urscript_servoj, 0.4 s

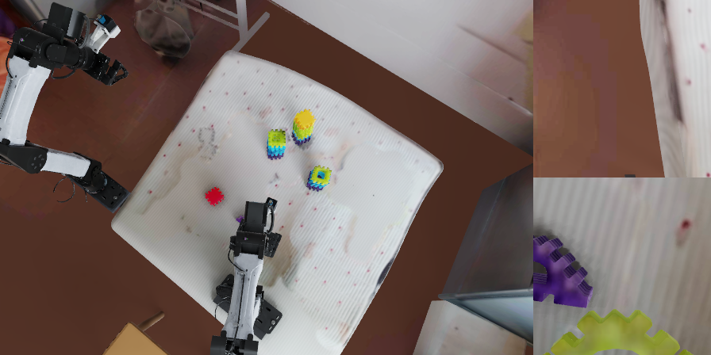R joints 30 57 39 -57 4 16, 170 -225 92, 25 7 -97, 23 -97 -1, 73. L joints 12 76 97 -83 6 11, 274 352 315, 48 0 -88, 0 -100 0, 94. Camera 30 -353 1234, 25 18 -95, 60 -80 0
servoj([0.5232, 1.0003, 0.6735, -0.9942, 0.0641, 0.2822]) # right
rq_move(57) # right
servoj([0.2156, 1.3219, 1.6886, -1.4459, 0.1108, 0.1897]) # left
rq_move(1) # left

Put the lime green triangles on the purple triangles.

servoj([0.8473, 1.0699, 0.7199, -1.0182, 0.1837, 0.7265]) # right
rq_move(104) # right
rq_move(0) # left
